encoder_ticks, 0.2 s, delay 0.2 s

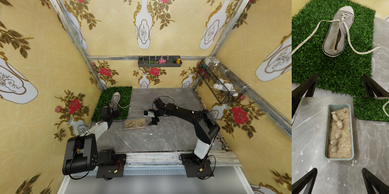R joints 36 109 74 -31 -35 -51, 281 30 81, -8 65 -75, 99 11 -1, 91. L joints 6 79 32 4 0 -13, 357 354 76, 73 10 -68, 29 -94 17, 92. Camera -51 52 789, 64 0 -77, -1 -100 -1
2456,3286,2884,1698,1652,1470,91,2121,2952,2416,2097,2050,1897,92

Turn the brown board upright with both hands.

2456,3286,2884,1698,1652,1470,92,2025,2947,2573,1675,1927,1424,92
